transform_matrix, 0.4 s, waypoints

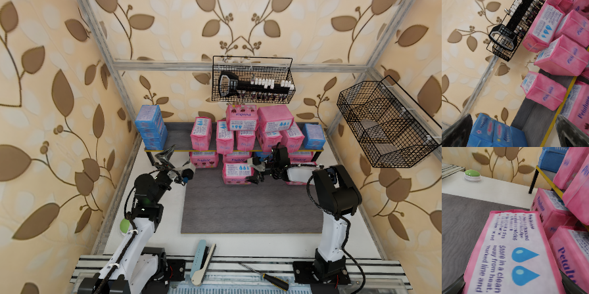R 384 -29 104, 5 96 -26, 98 1 20, 70. L 328 225 292, 90 -43 10, -13 -47 -87, 92. Camera -123 69 882, 64 1 -77, 1 -100 0
right matrix: -0.199 0.979 0.045 0.384 0.267 0.010 0.964 -0.029 0.943 0.204 -0.263 0.104; gripper: 0.070
left matrix: -0.423 -0.131 0.897 0.328 -0.771 -0.468 -0.432 0.225 0.476 -0.874 0.096 0.292; gripper: 0.092

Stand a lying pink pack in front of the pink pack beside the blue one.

right matrix: -0.190 0.981 0.047 0.384 0.261 0.004 0.965 -0.028 0.946 0.196 -0.257 0.096; gripper: 0.093
left matrix: -0.314 -0.165 0.935 0.336 -0.711 -0.612 -0.346 0.199 0.629 -0.774 0.075 0.281; gripper: 0.093
